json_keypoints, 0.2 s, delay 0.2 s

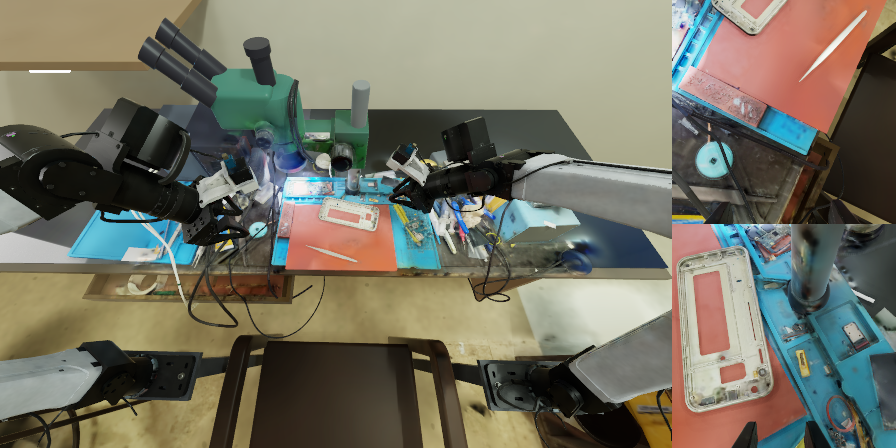R 394 -138 78, 28 64 -72, 89 -44 -5, 27. L 264 194 162, 19 -46 -87, -90 -44 4, 52. Camera 53 -2 541, 48 2 -87, 2 -100 -1
{"right": {"points": [361.2, -214.8, 163.8, 373.6, -127.7, 78.9, 415.3, -148.4, 76.6]}, "left": {"points": [241.1, 248.7, 266.3, 231.4, 178.1, 163.2, 296.0, 209.7, 160.7]}}

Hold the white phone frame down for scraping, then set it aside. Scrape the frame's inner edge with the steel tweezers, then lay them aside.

{"right": {"points": [381.0, -194.2, 131.9, 382.0, -100.8, 53.5, 423.9, -111.9, 52.9]}, "left": {"points": [253.4, 197.7, 240.1, 230.3, 127.9, 140.1, 292.4, 139.0, 138.0]}}
